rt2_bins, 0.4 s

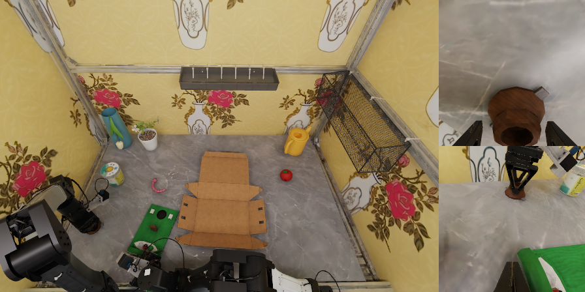R 123 274 45, 50 82 -30, 87 -47 17, 0. L 249 473 31, 0 1 -100, -56 -83 -1, 59. Camera -68 -16 845, 66 -2 -75, -2 -100 1

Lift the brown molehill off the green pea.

0 128 128 128 128 128 128 255 128 129 128 129 128 128 90
